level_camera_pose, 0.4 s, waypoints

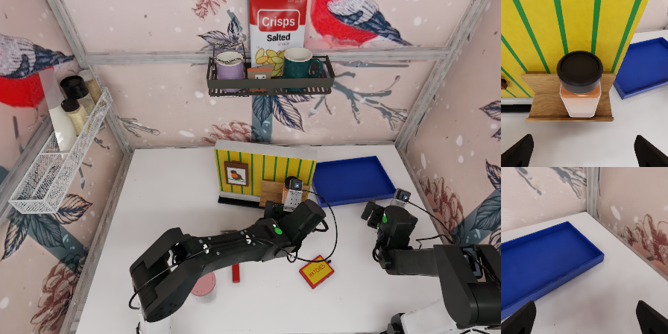R 429 784 497, 38 35 85, 91 3 -42, 96. L 112 718 462, 15 52 84, 98 1 -18, 96. Camera 888, -1 76 65, 100 1 0
R607696374538535585591503458096 L528680365515552584598501482096

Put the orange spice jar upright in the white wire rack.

L530682383513552585599501484096
